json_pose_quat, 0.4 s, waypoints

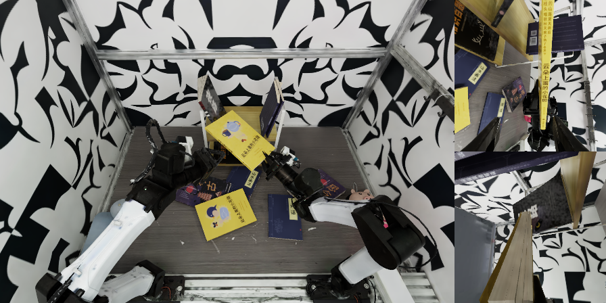R 370 -55 274, 70 68 23, -5 37 -93, 9. L 302 94 315, 64 -68 -37, 4 -44 89, 54. Camera -120 67 891, 62 -1 -78, -1 -100 0
{"right": {"position": [0.370, -0.055, 0.274], "rotation": [0.760, -0.528, 0.324, -0.195], "gripper": 0.009}, "left": {"position": [0.302, 0.094, 0.315], "rotation": [0.489, 0.803, 0.196, 0.279], "gripper": 0.054}}

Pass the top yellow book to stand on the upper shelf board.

{"right": {"gripper": 0.000}, "left": {"position": [0.319, 0.094, 0.331], "rotation": [0.502, 0.762, 0.242, 0.329]}}
